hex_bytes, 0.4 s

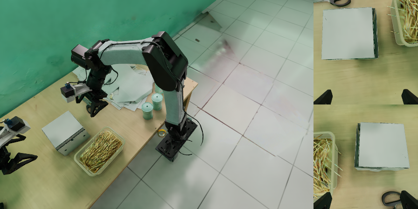R -276 560 360, -44 75 -49, -75 0 67, 93. L -434 557 195, 37 85 37, 70 1 -71, 93. Camera 711, 0 83 55, 100 0 0

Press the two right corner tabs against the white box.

done
